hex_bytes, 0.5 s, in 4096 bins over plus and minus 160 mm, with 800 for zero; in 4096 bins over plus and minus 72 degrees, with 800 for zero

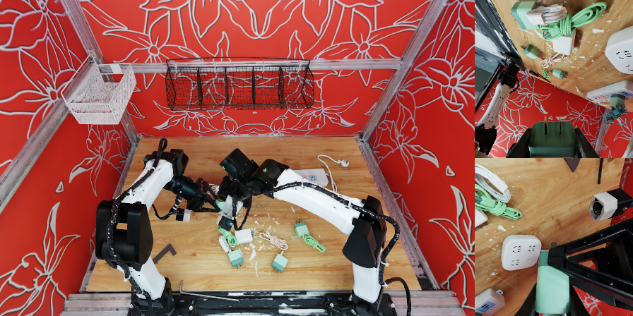R -52 681 407, -51 84 20, -82 -54 17, 26. L -77 698 396, 78 60 -17, -9 39 92, 42. Camera 880, -1 76 65, 100 1 0

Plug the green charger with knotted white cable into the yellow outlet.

8118127FB7F080D7F8FFF7FF7FD7807FC80380661E
